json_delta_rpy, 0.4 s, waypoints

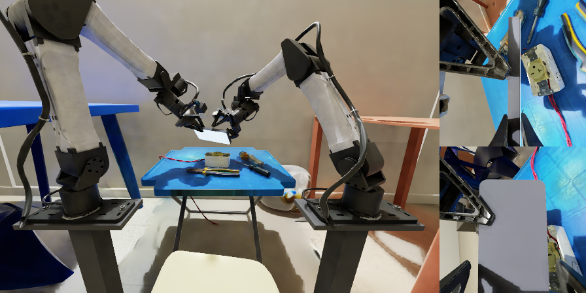R 332 9 138, -31 76 -57, 61 -30 -73, 91. L 325 77 155, 28 -67 -69, -66 38 -65, 13. Camera -306 0 247, 97 0 -26, 0 -100 0

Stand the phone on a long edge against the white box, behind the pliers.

{"right": {"position": {"x": -0.5, "y": -2.0, "z": 1.3}, "rotation": {"roll": 0.1, "pitch": -0.2, "yaw": 0.1}, "grip": 1.00}, "left": {"position": {"x": 1.6, "y": -2.0, "z": 3.7}, "rotation": {"roll": -0.9, "pitch": -1.0, "yaw": -0.4}, "grip": 0.00}}
